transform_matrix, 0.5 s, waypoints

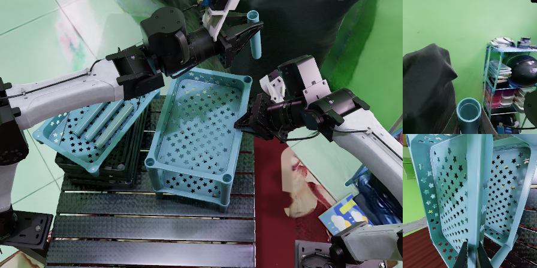R 222 -136 211, 11 72 -69, -8 -68 -73, 11. L 344 -136 396, 54 -84 5, -84 -54 0, 20. Camera -220 -93 988, 47 5 -88, 11 -99 0
right matrix: 0.992 -0.076 0.105 0.222 -0.129 -0.683 0.719 -0.136 0.017 -0.727 -0.687 0.211; gripper: 0.011
left matrix: -0.022 -0.840 0.543 0.344 0.041 -0.543 -0.839 -0.136 0.999 0.004 0.046 0.396; gripper: 0.020

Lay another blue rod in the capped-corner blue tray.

right matrix: 0.987 -0.144 0.067 0.214 -0.152 -0.740 0.655 -0.149 -0.045 -0.657 -0.752 0.186; gripper: 0.000
left matrix: 0.006 -0.830 0.558 0.339 0.044 -0.558 -0.829 -0.106 0.999 0.030 0.033 0.417; gripper: 0.000
